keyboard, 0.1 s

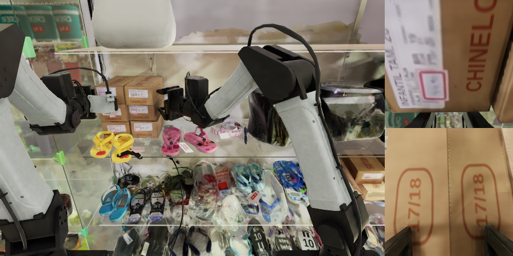R -116 210 724, -73 1 69, 0 100 -1, 63. L -334 183 679, -4 1 100, 0 100 -1, 25. Camera 336, 0 41 91, 100 1 0

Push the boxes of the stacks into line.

R> x1 L> x1
